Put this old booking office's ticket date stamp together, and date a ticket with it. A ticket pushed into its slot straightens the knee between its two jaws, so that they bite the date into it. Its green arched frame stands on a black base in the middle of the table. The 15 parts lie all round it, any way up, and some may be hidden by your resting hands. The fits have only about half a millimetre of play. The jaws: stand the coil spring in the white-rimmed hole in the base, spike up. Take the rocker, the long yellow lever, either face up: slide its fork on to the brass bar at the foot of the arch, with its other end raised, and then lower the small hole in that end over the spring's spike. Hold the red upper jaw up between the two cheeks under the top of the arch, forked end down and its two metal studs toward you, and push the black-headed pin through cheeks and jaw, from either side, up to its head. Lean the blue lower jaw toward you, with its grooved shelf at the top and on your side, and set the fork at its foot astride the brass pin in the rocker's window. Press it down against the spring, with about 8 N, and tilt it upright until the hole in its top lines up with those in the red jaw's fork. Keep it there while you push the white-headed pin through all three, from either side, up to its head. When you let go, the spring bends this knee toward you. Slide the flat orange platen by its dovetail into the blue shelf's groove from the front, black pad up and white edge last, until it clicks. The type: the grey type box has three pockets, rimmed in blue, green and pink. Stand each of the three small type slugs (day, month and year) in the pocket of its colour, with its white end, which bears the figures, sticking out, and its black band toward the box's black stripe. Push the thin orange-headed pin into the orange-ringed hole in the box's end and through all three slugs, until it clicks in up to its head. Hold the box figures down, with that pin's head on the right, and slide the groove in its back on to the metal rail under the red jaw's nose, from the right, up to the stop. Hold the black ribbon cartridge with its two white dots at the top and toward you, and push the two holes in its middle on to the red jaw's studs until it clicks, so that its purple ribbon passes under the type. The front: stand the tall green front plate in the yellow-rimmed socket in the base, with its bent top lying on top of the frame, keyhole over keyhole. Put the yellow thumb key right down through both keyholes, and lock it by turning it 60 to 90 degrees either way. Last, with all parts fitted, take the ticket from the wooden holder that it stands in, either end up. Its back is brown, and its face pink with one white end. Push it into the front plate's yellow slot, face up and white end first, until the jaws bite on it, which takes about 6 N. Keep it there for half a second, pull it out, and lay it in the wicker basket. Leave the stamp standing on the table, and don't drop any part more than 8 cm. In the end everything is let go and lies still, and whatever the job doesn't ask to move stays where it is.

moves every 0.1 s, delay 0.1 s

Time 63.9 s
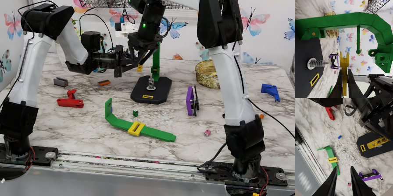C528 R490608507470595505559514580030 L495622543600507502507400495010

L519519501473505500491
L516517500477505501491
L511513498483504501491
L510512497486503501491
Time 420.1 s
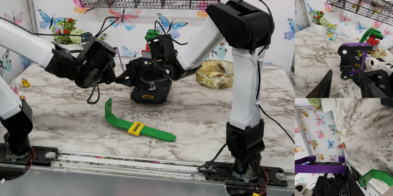C528 R474620504417538541525591467008 L464609503511529595597475497055

L505500507
L505500507
L505499507
L504499505
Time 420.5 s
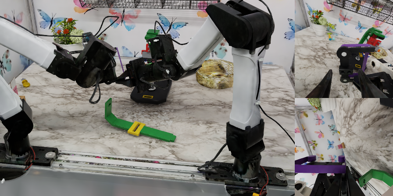C528 R474620504417538540525591467008 L464610505511529595597475496055

L504499503
L504499502
L503499502
L503499502
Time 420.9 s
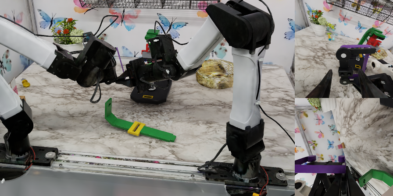C528 R474620504417538540525591467008 L465610506512529595597475496055

L503499502
L502499501
hold
hold
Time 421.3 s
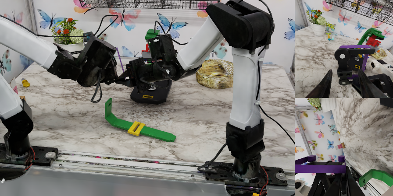C528 R474620503417538540525591467008 L465610506512529595596474496055

hold
hold
hold
L500500500500500500463
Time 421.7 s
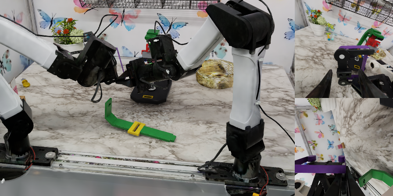C528 R474620503417538540525591467008 L465610506512529595596473495055

L500500500500500500463
L500500500500500500480
L500500500500500500490
L500500500500500500490
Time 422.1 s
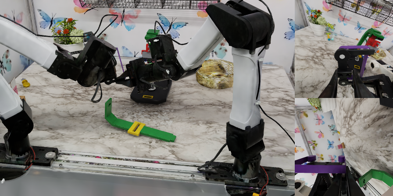C528 R474620504417538541525591467009 L465610506512529595596473495030

L500500500500500500490
R500500500500500500516
R500500500500500500516
R500500500500500500513
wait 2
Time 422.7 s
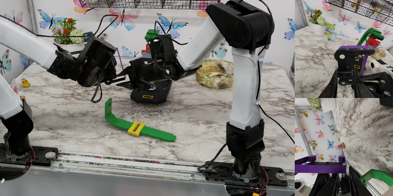C528 R474620503417538541525591467023 L465610506513529595596473495030

hold
R505498499
R509497499500501500500
R514494495
R517489493
R516486493
R510489495
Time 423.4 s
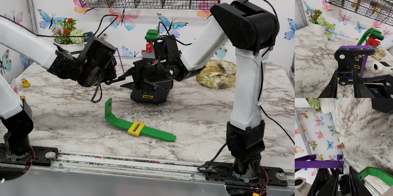C528 R478620502418539542525591466023 L465610506513529595596473495030

R508493494
R508496494
R510495493
R509493494
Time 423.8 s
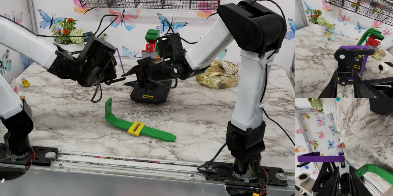C528 R480618501418538542525591467023 L465610506513529595596473495030

R509492494
R508494494
R506495495
R503496496
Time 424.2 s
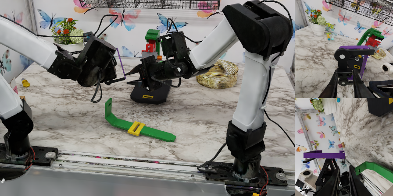C528 R483617500418538542525591467023 L465610506513529595596473495030

R502497497
R502497498
R502497498
R502497498
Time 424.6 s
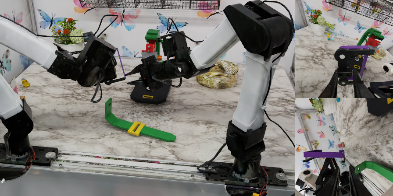C528 R483617500418538542525591467023 L465610506513529595596473495030

R501497498
R500498499
hold
hold
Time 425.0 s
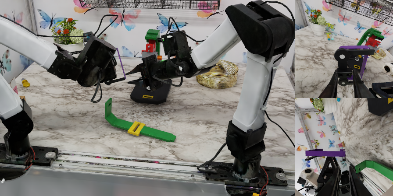C528 R483616499417538541525591467023 L465610506513529595596473495030

hold
R507499493 L501496501501501503490
R515498486 L503493502501502507490
R524496477 L506489503503504512490
R528494473 L509485504504505516490
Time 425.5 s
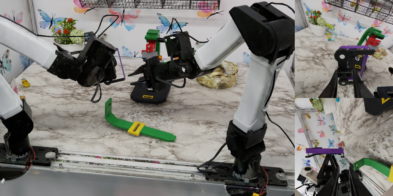C528 R487616496417538541525591467023 L465610507512529595597477494030

R525496475 L510484504504505515490
R525499473 L511484504504505516490
R525501471498499498500 L511484504504505517490
R523503473497499498500 L510486504504505516490
